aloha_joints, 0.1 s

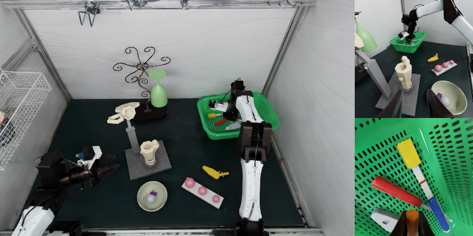R joints -4 142 129 -54 -4 -74, 572 -335 63, 38 3 -92, 87 -34 35, 16. L joints -2 38 25 -8 57 21, 214 160 225, 49 -85 -19, -87 -49 -5, 38. Camera -140 -65 878, 65 0 -76, -1 -100 0
[-0.028, 0.657, 0.432, -0.136, 0.990, 0.361, 0.41, -0.068, 2.484, 2.257, -0.949, -0.069, -1.285, 0.17]

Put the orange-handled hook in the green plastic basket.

[-0.028, 0.657, 0.432, -0.136, 0.990, 0.361, 0.42, -0.070, 2.491, 2.216, -0.890, -0.062, -1.264, 0.00]
